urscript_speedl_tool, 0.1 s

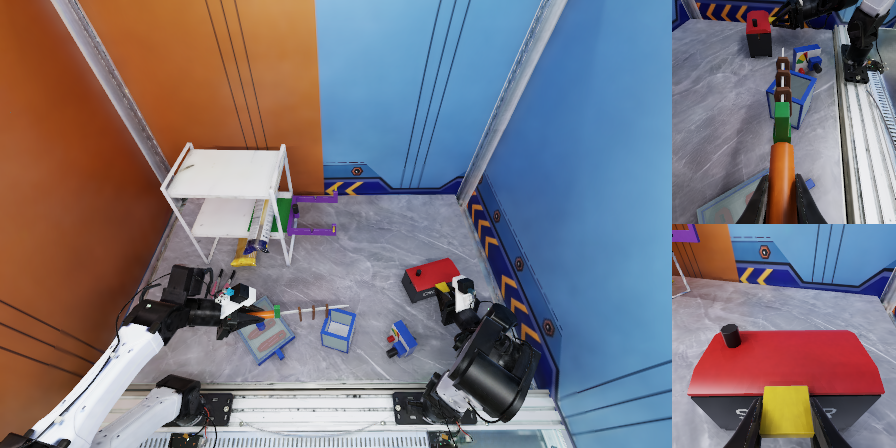R 310 788 411, -28 24 93, 96 0 29, 32. L -190 692 294, 86 50 15, 17 0 -99, 17. Camera 879, 0 76 64, 100 1 0

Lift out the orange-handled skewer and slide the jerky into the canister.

speedl(in_tool([-0.004, -0.006, -0.001, 0.00, 0.00, 0.00]), a=5) # right
rq_move(255) # right
speedl(in_tool([0.000, 0.000, 0.000, 0.00, 0.00, 0.00]), a=5) # left
rq_move(255) # left
